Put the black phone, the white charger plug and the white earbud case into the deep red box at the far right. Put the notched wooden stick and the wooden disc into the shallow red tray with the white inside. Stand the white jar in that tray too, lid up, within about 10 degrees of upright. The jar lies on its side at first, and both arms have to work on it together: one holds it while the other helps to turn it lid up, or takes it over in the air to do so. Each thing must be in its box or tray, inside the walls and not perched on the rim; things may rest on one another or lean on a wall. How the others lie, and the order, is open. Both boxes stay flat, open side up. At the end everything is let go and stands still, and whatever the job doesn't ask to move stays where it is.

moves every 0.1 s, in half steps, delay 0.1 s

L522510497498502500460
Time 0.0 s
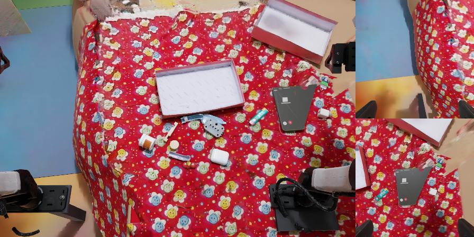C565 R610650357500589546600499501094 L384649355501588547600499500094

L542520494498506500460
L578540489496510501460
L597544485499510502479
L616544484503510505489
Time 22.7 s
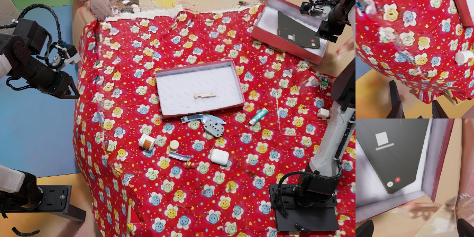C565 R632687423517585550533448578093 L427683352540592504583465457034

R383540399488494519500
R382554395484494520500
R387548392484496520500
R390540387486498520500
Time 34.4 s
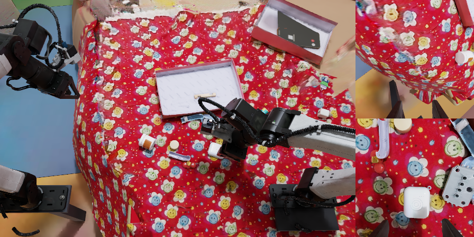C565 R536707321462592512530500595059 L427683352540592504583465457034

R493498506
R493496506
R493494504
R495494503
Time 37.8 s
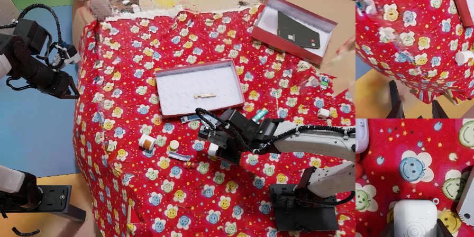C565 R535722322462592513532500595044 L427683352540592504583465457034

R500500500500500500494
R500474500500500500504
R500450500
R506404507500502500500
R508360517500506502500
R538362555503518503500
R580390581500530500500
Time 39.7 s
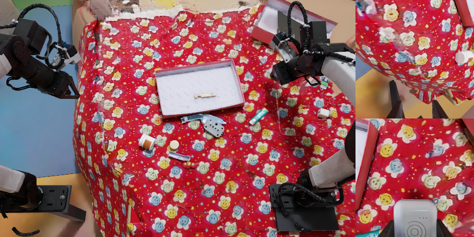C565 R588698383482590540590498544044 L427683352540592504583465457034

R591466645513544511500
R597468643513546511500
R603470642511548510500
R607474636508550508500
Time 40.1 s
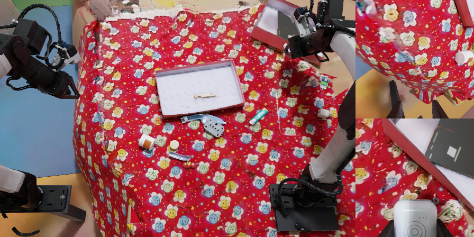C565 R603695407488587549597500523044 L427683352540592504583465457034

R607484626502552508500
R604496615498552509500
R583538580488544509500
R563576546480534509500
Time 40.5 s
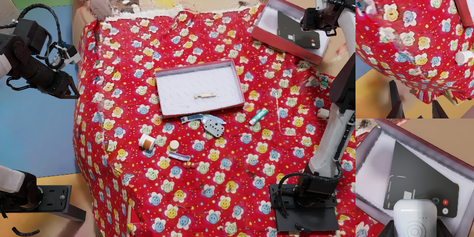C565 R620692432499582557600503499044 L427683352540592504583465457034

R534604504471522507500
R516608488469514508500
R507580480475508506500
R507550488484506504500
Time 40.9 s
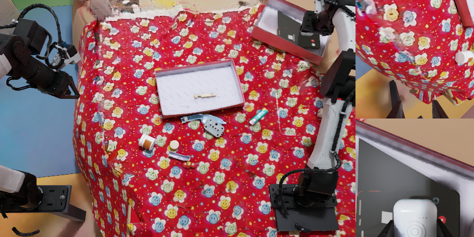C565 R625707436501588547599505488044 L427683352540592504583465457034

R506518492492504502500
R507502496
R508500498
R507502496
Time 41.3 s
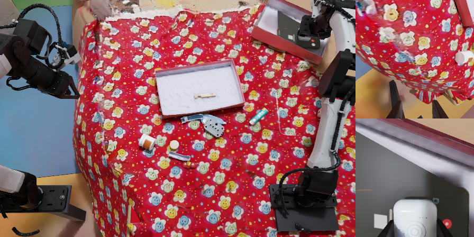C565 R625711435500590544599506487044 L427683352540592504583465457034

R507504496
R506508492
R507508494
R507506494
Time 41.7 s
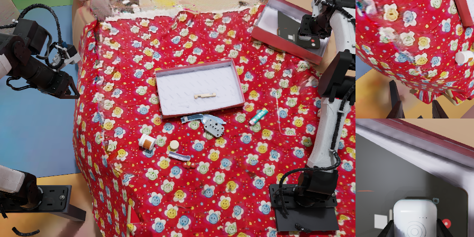C565 R625711435500590543599506487044 L427683352540592504583465457034

R504500499
hold
hold
hold
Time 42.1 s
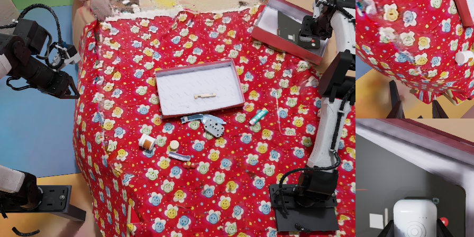C565 R626712434501591542599506486044 L427683352540592504583465457034

hold
hold
R499500502502500500517
R499500502502500500516
R499500502502500500511
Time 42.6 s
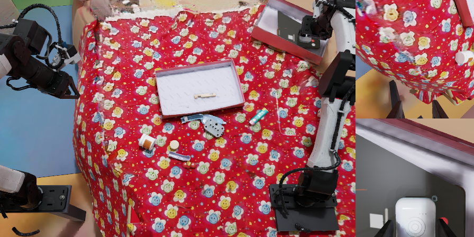C565 R626712434501591542599506486054 L427683352540592504583465457034

hold
R500476502506500499500
R500454502510500498500
R500406500517502496500
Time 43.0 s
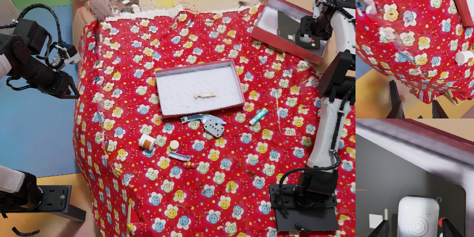C565 R626712434501591542599506485059 L427683352540592504583465457034

R502356501527504493500
R505334462531530492500
R510334421532556494500
R512390380522582497500
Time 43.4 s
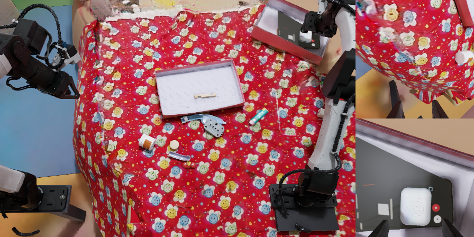C565 R627702429505589545597505478059 L427683352540592504583465457034

R514438379520598497500
R517488374512608499500
R521514365506614501500
R525516358504618501500
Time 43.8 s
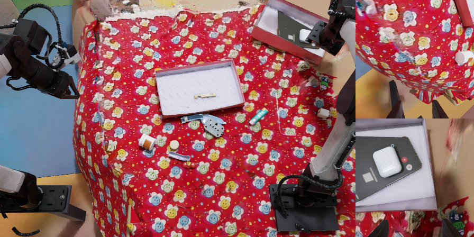C565 R627697406525589537578504438059 L427683352540592504583465457034

R525508350506620501500
R522504338502622501500
R516510323496622501500
R513516324492614502500
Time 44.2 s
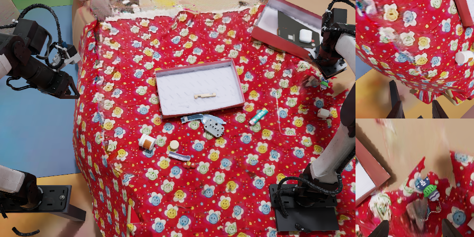C565 R630703386539590518532506405059 L427683352540592504583465457034

R512520322488608503500
R511512349490590500500
R512502373490574500500
R505492412491548498500
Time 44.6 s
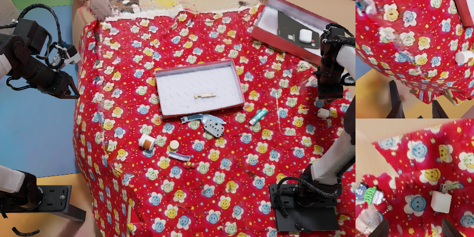C565 R631708365538592496482503402059 L427683352540592504583465457034

R499486438491526498500
R497484453491512498500
R498484457491506498500
R496484458489504498500
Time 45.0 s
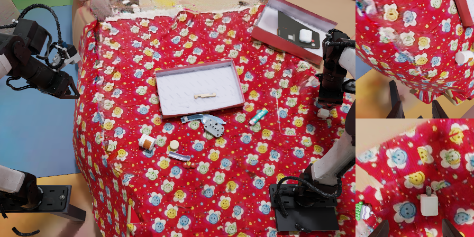C565 R631709361537592491468504405059 L427683352540592504583465457034

R498484457489502498500
R497484464489500498500
R499490471489500498500
R502496481492500500500
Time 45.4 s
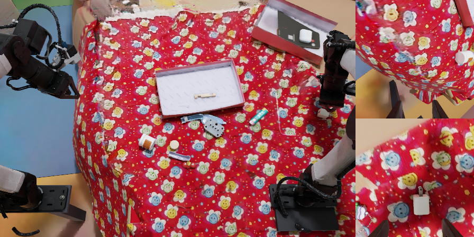C565 R631707358537592489467502406059 L427683352540592504583465457034

R502500489
hold
hold
hold
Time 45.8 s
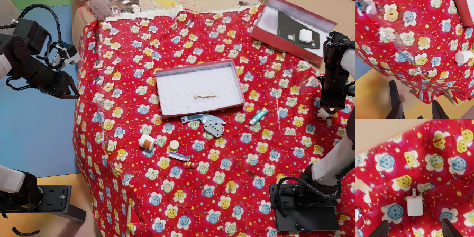C565 R631707356537592486466499406059 L427683352540592504583465457034

hold
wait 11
R500528502500496500487
R500556502500494500487
R501572506502494500493
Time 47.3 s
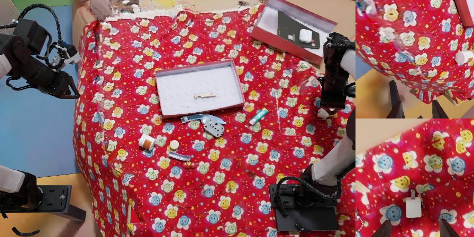C565 R631708354537592485467498406050 L427683352540592504583465457034

R502574516506494499500
R504562526508496498500
R504552526508496498500
R504532526508498498500
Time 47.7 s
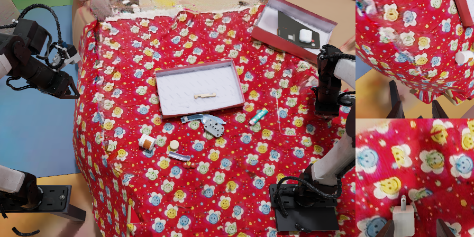C565 R631717353538591485469497405047 L427683352540592504583465457034

R500530518
R498528509
R495524503
R495520503
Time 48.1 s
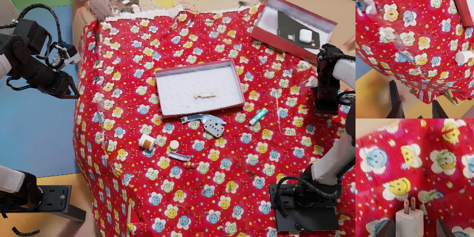C565 R632719355539591487469500405047 L427683352540592504583465457034

R496518507
R496514509
R496508507
R495504505
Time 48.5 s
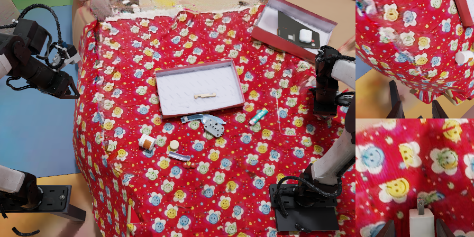C565 R632721355539591486469499405047 L427683352540592504583465457034

R497502503
hold
hold
hold
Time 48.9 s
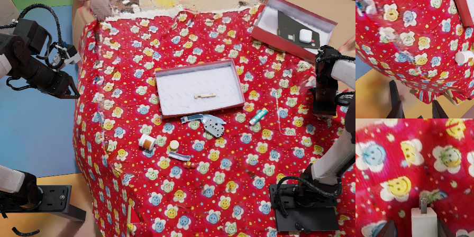C565 R631721356538591487469500405047 L427683352540592504583465457034

hold
hold
R500500500500500500472
R500500500500500500471
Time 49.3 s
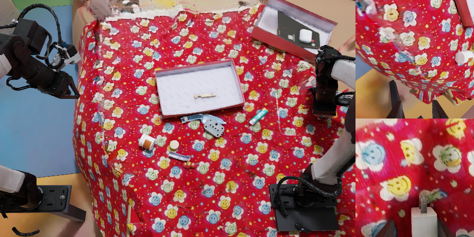C565 R631721356538592487469500405040 L427683352540592504583465457034

R500500500500500500485
R500500498500500500494
R500500498500500500494
R500500498500500500494
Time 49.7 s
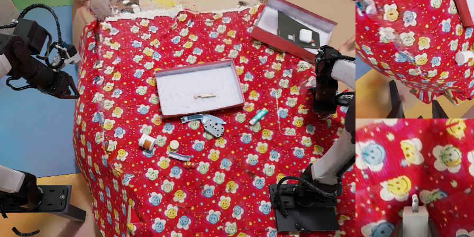C565 R631721356538592487469500405025 L427683352540592504583465457034

R500474498500500500505
R500450498
R498404509500496498500
R497358519503492497500
R486346567509472494500
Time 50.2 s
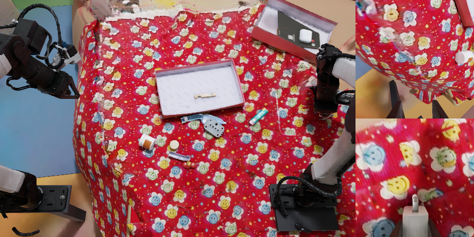C565 R631717356538592486470498405025 L427683352540592504583465457034

R472362595508452490500
R460406621503434487500
R459444634500426482500
R467470644499422478500
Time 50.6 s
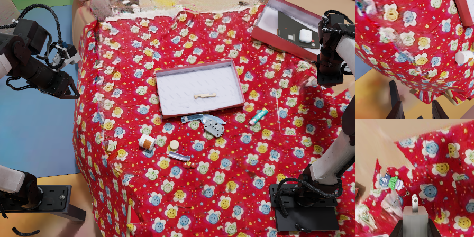C565 R626698375541591505493509401025 L427683352540592504583465457034

R469470658504420476500
R471456678515418476500
R468448691521418476500
R467446693523416476500
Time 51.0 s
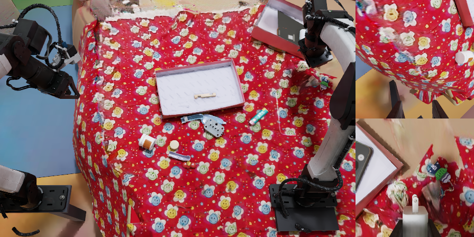C565 R619698397541589520533506406025 L427683352540592504583465457034

R461450695523416478500
R454456692522414480500
R448460692522414482500
R452496658514428488500
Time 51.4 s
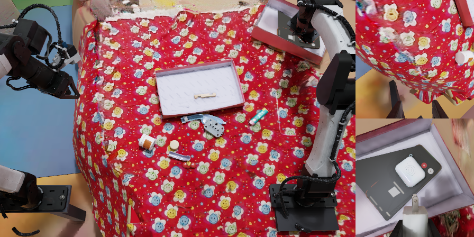C565 R615695424536584541568507427025 L427683352540592504583465457034

R458532622506440492500
R468560570497460497500
R478572534491476498500
R484548520496488501500
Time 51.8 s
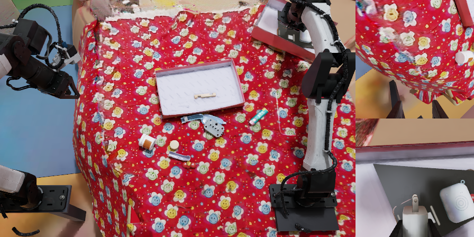C565 R610704440527583548585503447025 L427683352540592504583465457034

R489522521502492501500
R489496523509496502500
R491486523511496502500
R491486523511498502500
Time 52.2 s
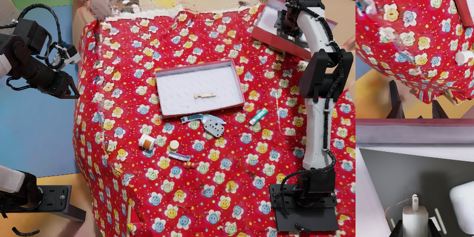C565 R610711439526586545587500450025 L427683352540592504583465457034

R491486523511498502500
R491486523511498502500
R491486523511498502500
R491486523511498502500
R493486522509498502500
R494488516508498500500
R494490510
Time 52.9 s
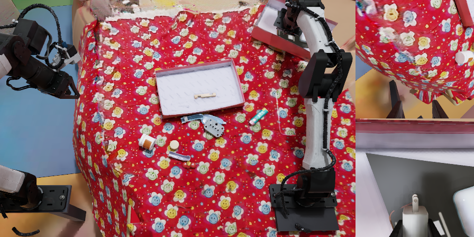C565 R609711441525585547587501451025 L427683352540592504583465457034

R496496501
hold
R503500495
R505500495
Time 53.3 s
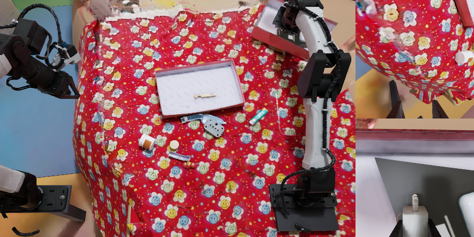C565 R608710443524584549587503452025 L427683352540592504583465457034

R505498495
R503492497
R503490497
R503490497
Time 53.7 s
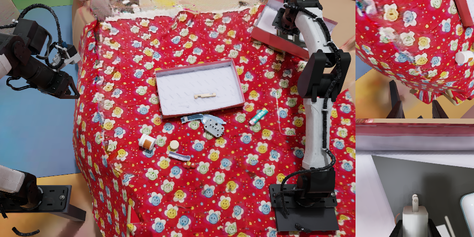C565 R608711443524584549588502452025 L427683352540592504583465457034

R503490497
R503490497
R503490497
R503490497
R503490497
R503492497
R503492497
R502492500
R502492500
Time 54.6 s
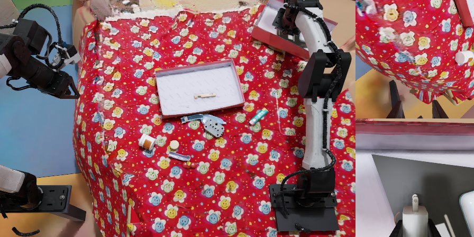C565 R608711442524584548588502452025 L427683352540592504583465457034

R502494500
R502494500
R500494500500500500526
R500494500500500500526
R500496500500500500515
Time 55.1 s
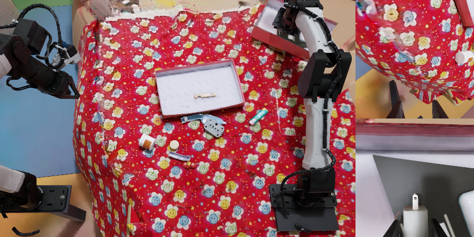C565 R608711442524584549588502452035 L427683352540592504583465457034

R500496502
R501468504506500501500
R501444504510500500500
R496396501520500499500
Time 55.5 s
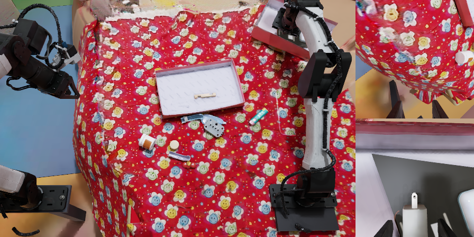C565 R608710442524584548588502452050 L427683352540592504583465457034

R494358499527500500500
R464368463521498501500
R431404430511494502500
R397476400494490501500
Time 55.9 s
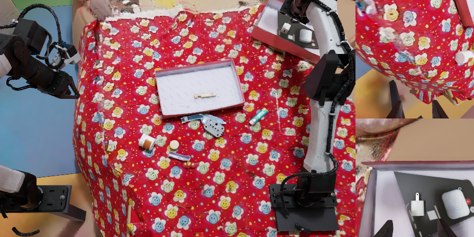C565 R607687438524578558588508453050 L427683352540592504583465457034

R374522399488488503500
R372552399484490504500
R382558397485494506500
R390550395485496506500
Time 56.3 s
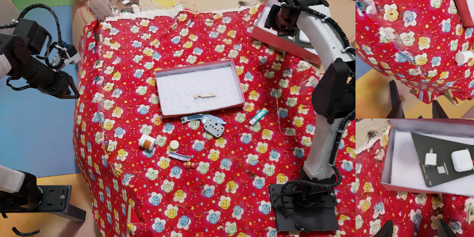C565 R587686418518583553592504462050 L427683352540592504583465457034

R389540393487498505500
R389536391487498505500
R391544381481498505500
R396554371476498502500
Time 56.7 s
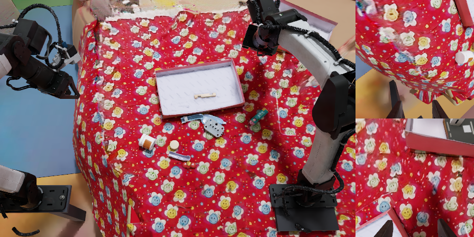C565 R567689401512587549595505469050 L427683352540592504583465457034

R399558366473500500500
R401560364471500499500
R402558361471500499500
R406558360471500499500
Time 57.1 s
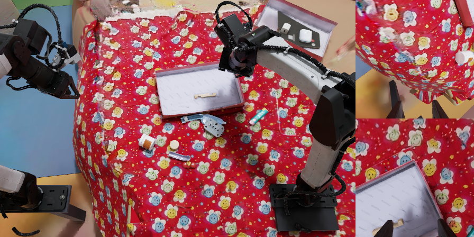C565 R549693384507590542597504475050 L427683352540592504583465457034

R407560356468500497500
R407564354467500498500
R405568354464500496500
R401572355464500494500
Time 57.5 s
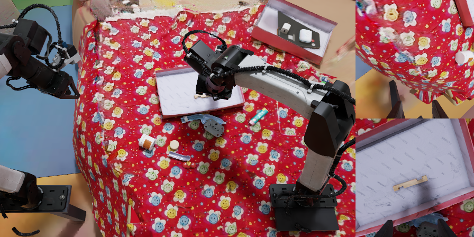C565 R528696361501594534598505482050 L427683352540592504583465457034

R398576360463500493500
R403574365463500493500
R413570371465500492500
R437564392469502489500
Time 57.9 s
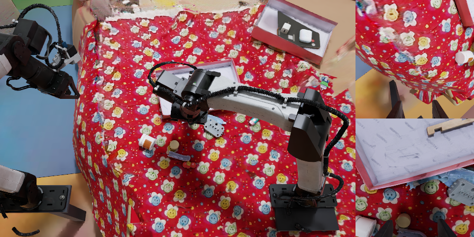C565 R509701340496597523599506489050 L427683352540592504583465457034

R456560412472504488500
R484556442478506485500
R504552464482508484500
R513550478486508483500
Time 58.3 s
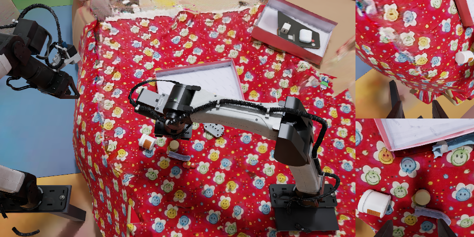C565 R499703330494598516599508491050 L427683352540592504583465457034

R516548480487506482500
R514548482487504482500
R512548483488504484500
R512542483488504486500
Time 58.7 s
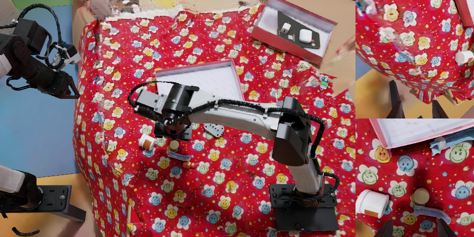C565 R499704329496599514599505489050 L427683352540592504583465457034

R509528487491502490500
R506512490495500495500
R503504495
hold
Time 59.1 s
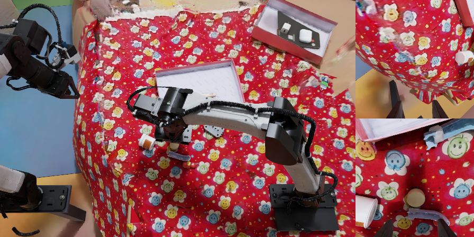C565 R501709327501599510599500487050 L427683352540592504583465457034

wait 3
R502524500
R502546500
R501566498
R496574501
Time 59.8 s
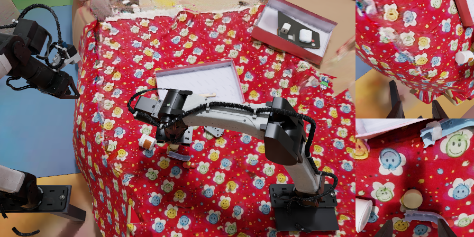C565 R502712327503600509599498487050 L427683352540592504583465457034

R487564505503500505500
R483554506504500507500
R483534508504500507500
R487522507504500507500
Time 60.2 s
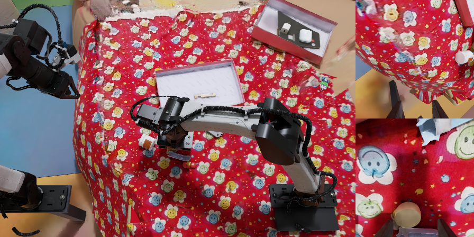C565 R503720326504600508599497488050 L427683352540592504583465457034

R489514507503500505500
R493514504
R495514503
R495514503
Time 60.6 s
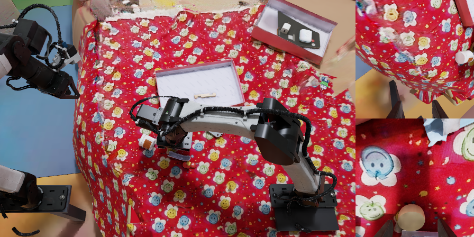C565 R502720326503600509599498488050 L427683352540592504583465457034

R495512505
R497508505
R499504502
hold
